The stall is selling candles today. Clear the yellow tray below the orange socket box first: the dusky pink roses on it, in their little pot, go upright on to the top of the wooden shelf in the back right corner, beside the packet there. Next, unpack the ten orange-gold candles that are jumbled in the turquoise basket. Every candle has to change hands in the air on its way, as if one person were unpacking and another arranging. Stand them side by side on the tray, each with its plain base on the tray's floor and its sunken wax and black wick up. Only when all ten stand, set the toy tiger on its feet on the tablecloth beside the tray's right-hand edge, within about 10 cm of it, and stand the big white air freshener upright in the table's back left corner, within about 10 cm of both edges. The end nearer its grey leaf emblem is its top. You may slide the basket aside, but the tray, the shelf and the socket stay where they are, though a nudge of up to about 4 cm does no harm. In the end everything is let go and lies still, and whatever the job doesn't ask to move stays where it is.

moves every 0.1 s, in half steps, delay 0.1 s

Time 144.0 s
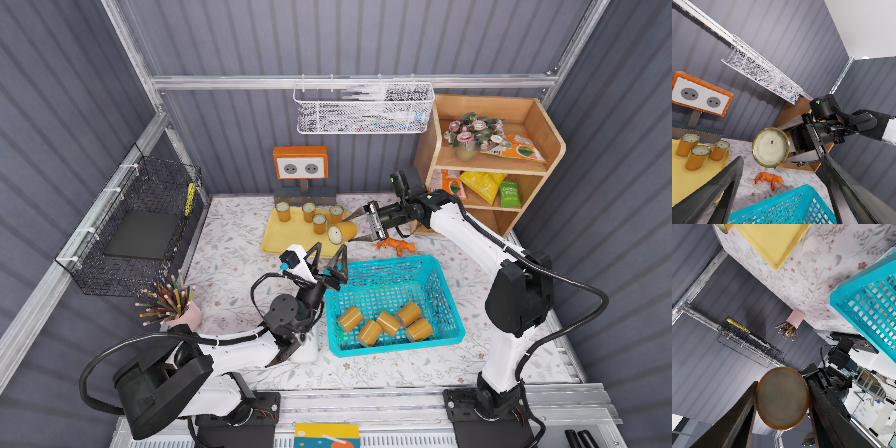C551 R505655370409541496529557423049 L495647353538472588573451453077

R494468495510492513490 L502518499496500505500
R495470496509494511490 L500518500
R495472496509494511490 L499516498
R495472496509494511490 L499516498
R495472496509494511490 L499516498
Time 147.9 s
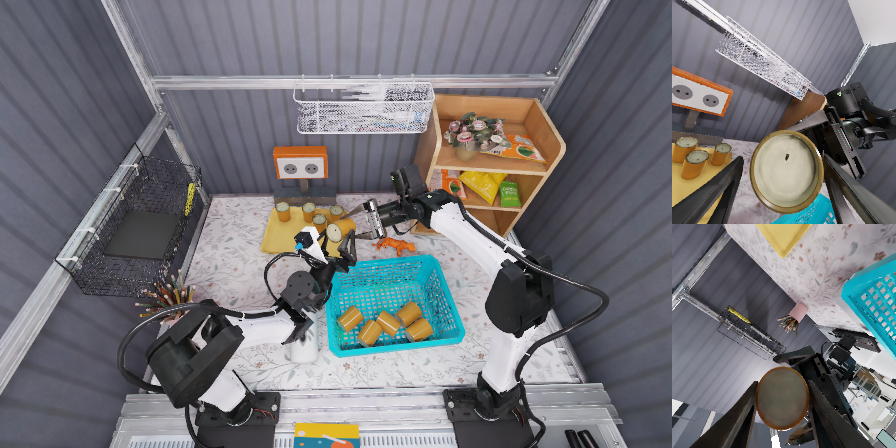C551 R504652370407536494529561426049 L501650366538477590577454456077

R502496499 L506484508
R502496499 L506484508
L508484507
L506484508
L506484508
L506482508
L506484508
L506484508
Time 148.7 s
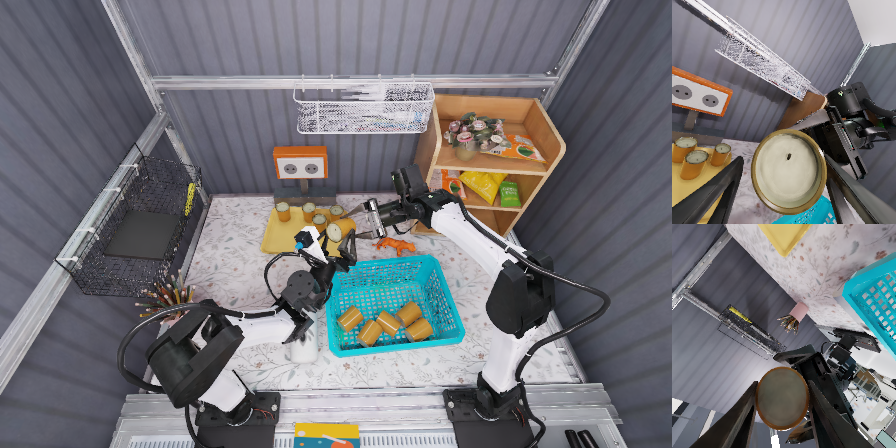C551 R504651369407536494528562427049 L501650366538477590577454456077

L506482508
L506482508
L506482508
L506482508
L506482508
L506486505
L504494502
hold
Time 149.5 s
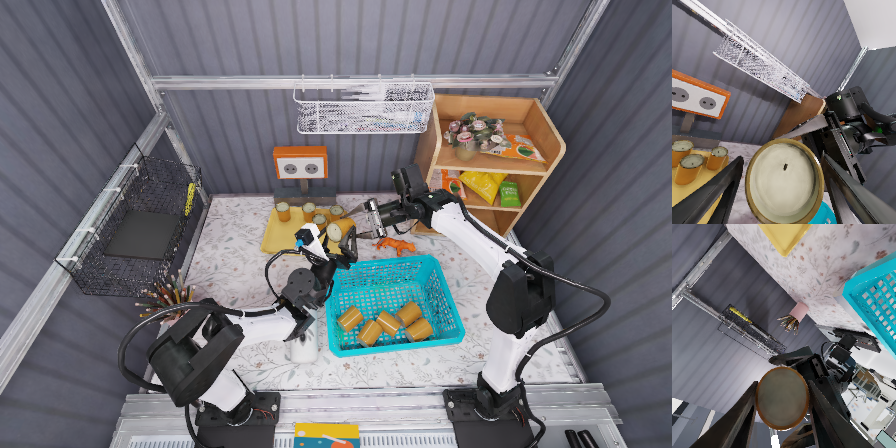C551 R504651369407536494528562427049 L501648367538476589576453455077

hold
hold
R500500500 L500498500500502500460
R503498500 L500496500500502500460
L500498500500500500460
L497498502500498500460
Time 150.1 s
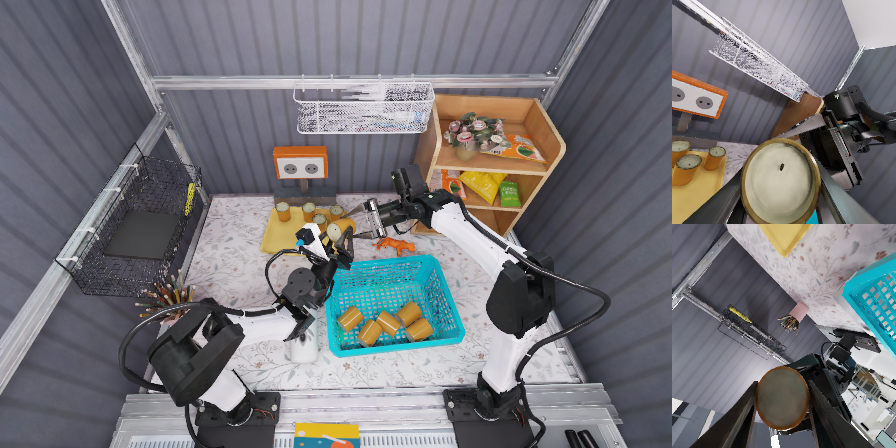C551 R504651369407536494528562427049 L502648367539476589575453454050

L496498501500498500460
L496498501500498500460
L497498502
hold
hold
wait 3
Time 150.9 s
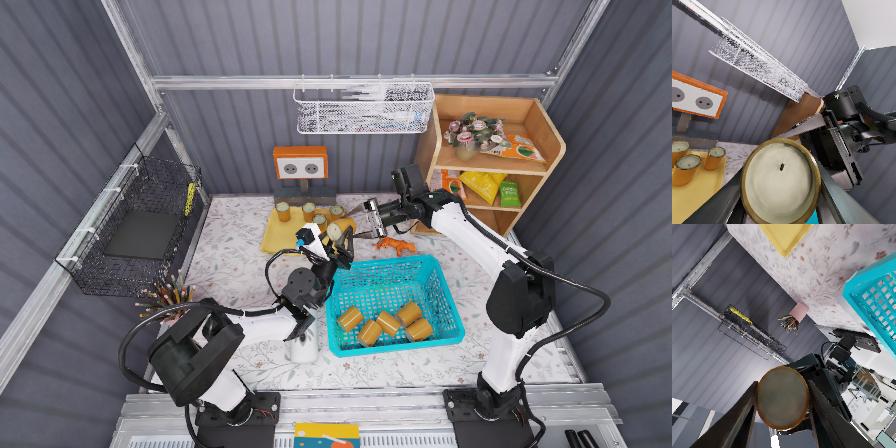C551 R504651369407536494528562427049 L502648367539476589575453454050

L496500501
L496502501
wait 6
R499500498500500500524
R499500498500500500524
R500500500500500500522
